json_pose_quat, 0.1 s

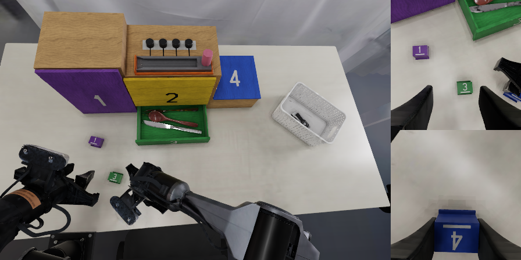R 158 89 41, -9 14 -99, 78 63 2, 35. L 207 217 210, 46 -18 -87, -37 -93 0, 43. Camera 150 -6 707, 29 -10 -95, -5 -99 9
{"right": {"position": [0.158, 0.089, 0.041], "rotation": [0.071, -0.430, -0.899, -0.046], "gripper": 0.035}, "left": {"position": [0.207, 0.217, 0.210], "rotation": [0.047, 0.949, -0.182, 0.253], "gripper": 0.043}}

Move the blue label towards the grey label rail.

{"right": {"position": [0.151, 0.093, 0.024], "rotation": [0.076, -0.392, -0.916, -0.038], "gripper": 0.000}, "left": {"rotation": [0.047, 0.949, -0.182, 0.252], "gripper": 0.044}}
